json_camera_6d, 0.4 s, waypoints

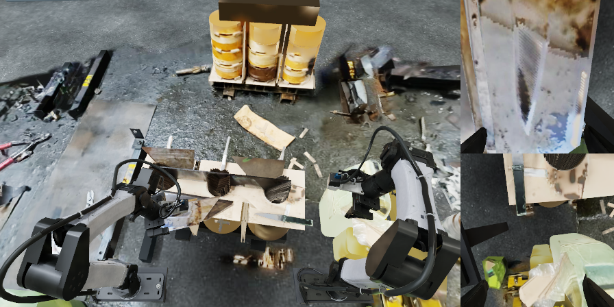R 356 143 783, -28 49 83, 23 -80 55, 91. L -227 228 900, 21 49 85, 21 82 -53, 92. Camera 889, -3 -55 -83
{"right": {"position": [0.356, 0.143, 0.783], "rotation": [-0.932, -0.345, -0.110, 0.231, -0.801, 0.552], "gripper": 0.091}, "left": {"position": [-0.227, 0.228, 0.900], "rotation": [0.954, -0.289, -0.075, 0.208, 0.823, -0.528], "gripper": 0.092}}

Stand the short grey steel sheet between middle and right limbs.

{"right": {"position": [0.356, 0.143, 0.783], "rotation": [-0.933, -0.344, -0.108, 0.232, -0.801, 0.552], "gripper": 0.092}, "left": {"position": [-0.226, 0.230, 0.901], "rotation": [0.952, -0.296, -0.082, 0.208, 0.818, -0.536], "gripper": 0.075}}
